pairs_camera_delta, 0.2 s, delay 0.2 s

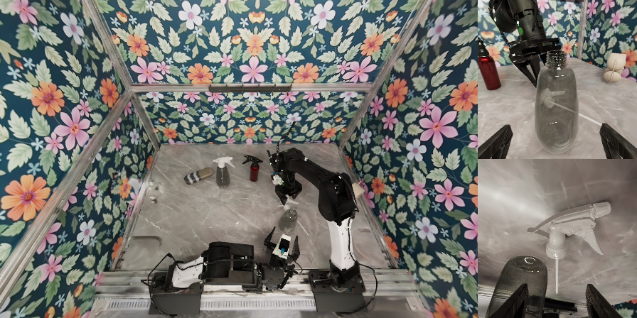R 231 190 904, 15 82 55, 88 -37 30, 55. L 184 303 780, 40 -71 58, 92 31 -26, 88. Camera 903, 0 -64 -77

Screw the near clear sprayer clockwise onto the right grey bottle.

R: position x=-1 y=+1 z=+2 rotation rx=+0.0 ry=+0.0 rz=+0.1 grip=+1 | L: position x=+0 y=+4 z=+5 rotation rx=+0.0 ry=-1.0 rz=+0.4 grip=+1
